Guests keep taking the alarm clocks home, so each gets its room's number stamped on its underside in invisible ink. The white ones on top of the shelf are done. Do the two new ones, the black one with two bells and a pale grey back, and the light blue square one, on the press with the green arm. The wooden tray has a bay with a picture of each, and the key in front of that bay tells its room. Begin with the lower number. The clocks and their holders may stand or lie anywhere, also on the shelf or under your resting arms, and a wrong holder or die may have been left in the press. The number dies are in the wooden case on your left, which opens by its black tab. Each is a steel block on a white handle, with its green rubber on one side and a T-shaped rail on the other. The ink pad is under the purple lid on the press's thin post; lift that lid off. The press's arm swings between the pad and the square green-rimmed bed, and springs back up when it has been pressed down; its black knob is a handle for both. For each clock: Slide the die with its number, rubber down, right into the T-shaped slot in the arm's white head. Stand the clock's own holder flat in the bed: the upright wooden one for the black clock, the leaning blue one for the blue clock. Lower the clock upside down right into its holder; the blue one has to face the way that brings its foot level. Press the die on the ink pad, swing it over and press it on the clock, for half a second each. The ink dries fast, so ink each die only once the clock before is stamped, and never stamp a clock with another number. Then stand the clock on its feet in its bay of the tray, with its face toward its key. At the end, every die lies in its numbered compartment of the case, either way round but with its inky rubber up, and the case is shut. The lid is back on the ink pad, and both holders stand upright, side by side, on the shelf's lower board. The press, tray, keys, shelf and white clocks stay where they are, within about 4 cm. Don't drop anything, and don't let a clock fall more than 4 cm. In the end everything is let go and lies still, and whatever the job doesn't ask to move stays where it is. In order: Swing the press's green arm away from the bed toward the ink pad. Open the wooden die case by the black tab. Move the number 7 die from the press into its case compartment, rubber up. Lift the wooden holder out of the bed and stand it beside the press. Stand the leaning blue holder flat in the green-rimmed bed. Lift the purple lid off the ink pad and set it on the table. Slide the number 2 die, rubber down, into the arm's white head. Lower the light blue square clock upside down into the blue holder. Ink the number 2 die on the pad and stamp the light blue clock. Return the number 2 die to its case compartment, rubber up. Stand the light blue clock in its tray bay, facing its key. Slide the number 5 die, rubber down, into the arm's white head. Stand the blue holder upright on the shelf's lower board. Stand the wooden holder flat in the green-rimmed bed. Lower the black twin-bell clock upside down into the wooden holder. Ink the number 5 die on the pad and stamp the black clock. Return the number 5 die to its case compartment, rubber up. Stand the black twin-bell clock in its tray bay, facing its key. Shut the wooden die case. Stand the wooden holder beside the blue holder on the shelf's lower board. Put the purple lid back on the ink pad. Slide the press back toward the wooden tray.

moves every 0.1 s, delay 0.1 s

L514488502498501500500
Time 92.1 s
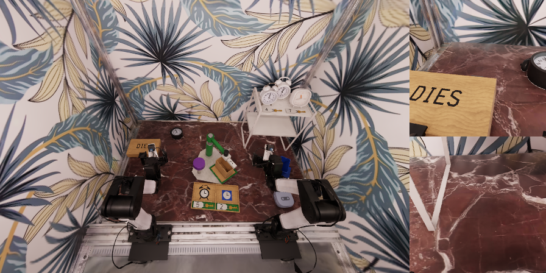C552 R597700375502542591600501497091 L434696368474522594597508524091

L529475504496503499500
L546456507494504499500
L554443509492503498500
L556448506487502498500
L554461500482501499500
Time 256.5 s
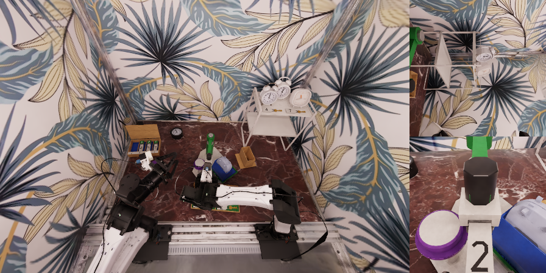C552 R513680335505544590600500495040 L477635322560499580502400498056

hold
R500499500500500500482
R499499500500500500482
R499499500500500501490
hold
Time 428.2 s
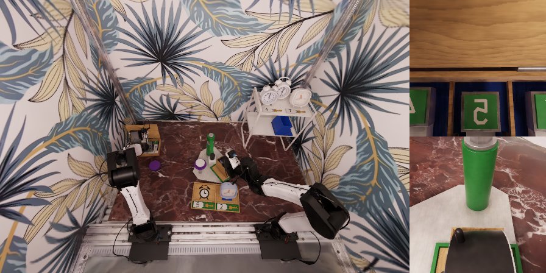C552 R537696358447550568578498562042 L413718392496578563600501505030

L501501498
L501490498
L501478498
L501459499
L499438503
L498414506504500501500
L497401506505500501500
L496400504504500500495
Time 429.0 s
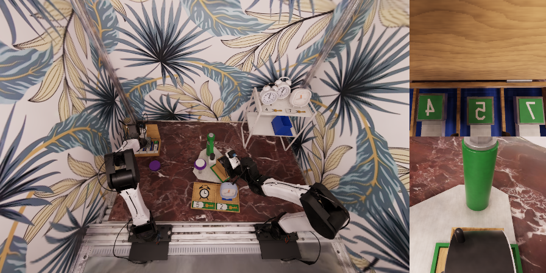C552 R537696358447550568578498562042 L412700395495577563600502505030

L496405502502500500495
L492425512504500499480
L488443522506501499483
L489478534504501498490
L492509541500501497500
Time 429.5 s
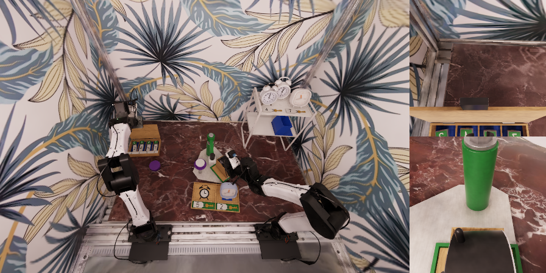C552 R537696358447550568578498562042 L406666406492566575600504507007

L498532536496501497500
L503535529496502497500
L505529510498501498500
L506522497
L508518476498500498500
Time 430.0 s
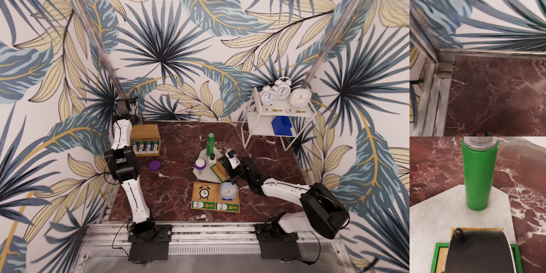C552 R537696358447550568578498562042 L403677416493566575600504506006

L509516458494500497500
L510518447489501496500
L512522442487501496500
L512528442486502496500
L512532443486502496500
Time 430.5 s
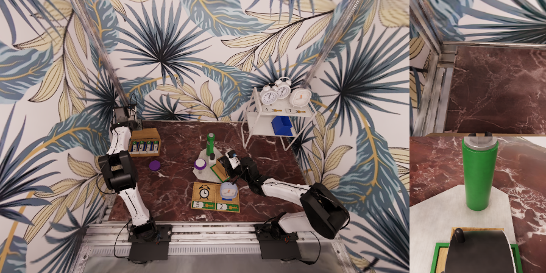C552 R537696358447550568578498562042 L404678401492567574600504507005

L511537446487502496500
L509535449489501497500
L508530455492501498500
L506521462496501499500
L504519471499502500500
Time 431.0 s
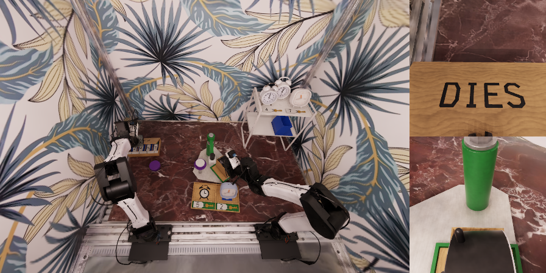C552 R537696358447550568578498562042 L408696380495580560600501507005

L503521476500502501500
L502522484499502501500
L502522490499501501500
L501516497
L500518499500501501500
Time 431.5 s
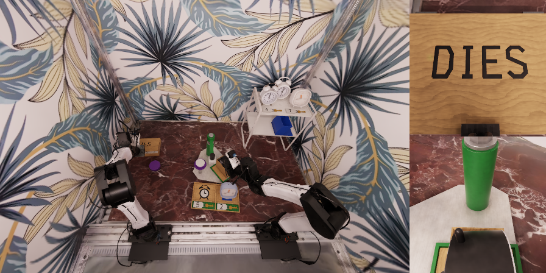C552 R537696358447550568578498562042 L408706374496581559600501506005

L500520499
L500522499
L500517498
L500510499
L500507498
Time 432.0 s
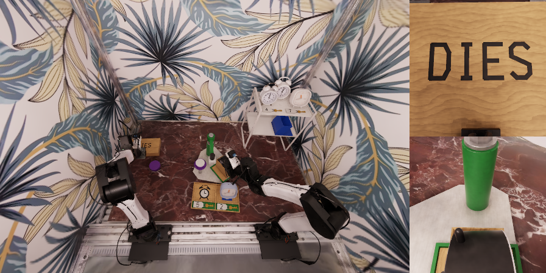C552 R537696358447550568578498562042 L408710375496580559600502505005

L501507497
L501507497
L501507496
L501507496
L501507496
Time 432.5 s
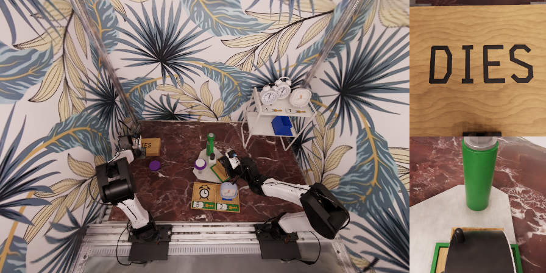C552 R537696358447550568578498562042 L408710375495580560600502505005

L501507496
L502507496
L501507496
L501506496
R501491500 L503490491498499498500
R501481500 L505473487499499497500
R500471499 L519458478506495488500
R500463499 L533443473514492481500
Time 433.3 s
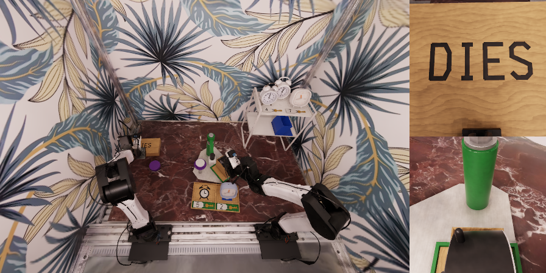C552 R537693358447551568578498562042 L409709371497582557600500506005

R501462499 L545434473522490473506
R501464499 L551429478526489469506
R501460499 L553429480527491465517
R501455498 L555430480527493463514
R502451497500501501490 L556427478525496460526
